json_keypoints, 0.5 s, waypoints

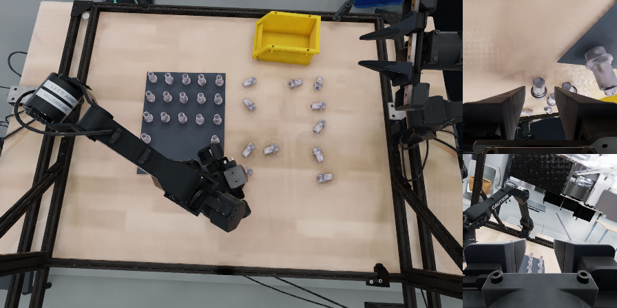R 6 -213 358, 2 100 -8, 94 1 35, 35. L -138 -22 23, 42 -53 -74, 87 46 17, 36. Camera -296 -3 768, 28 0 -96, 4 -100 1
{"right": {"points": [3.3, -332.7, 366.9, -20.0, -213.3, 348.2, 31.1, -212.8, 367.4]}, "left": {"points": [-189.3, 41.1, 110.9, -114.1, -9.3, 27.4, -162.5, -34.9, 17.8]}}

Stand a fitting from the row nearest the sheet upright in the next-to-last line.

{"right": {"points": [3.2, -328.5, 363.6, -20.9, -209.4, 343.6, 30.8, -208.5, 362.9]}, "left": {"points": [-189.1, 41.5, 100.7, -114.2, -9.6, 17.4, -162.1, -34.6, 7.7]}}
